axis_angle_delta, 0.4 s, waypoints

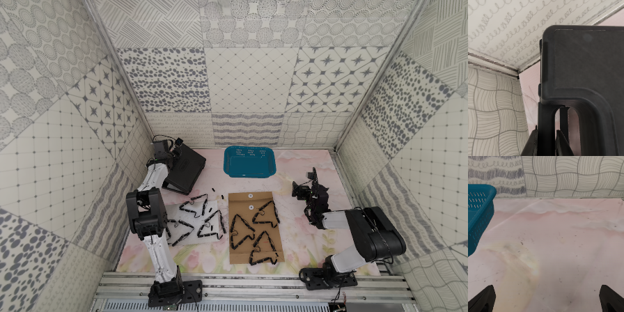R 389 -306 93, 92 -9 -37, -10 -100 0, 93. L 584 369 156, 77 12 -63, -33 -77 -55, 17. Camera -94 78 915, 65 -5 -76, -8 -100 -1

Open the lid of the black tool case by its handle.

right position: 0.0 0.0 0.0
left position: -0.7 -2.3 3.9; rotation: 0.90 -0.42 0.14 19.5; gripper: 0.1
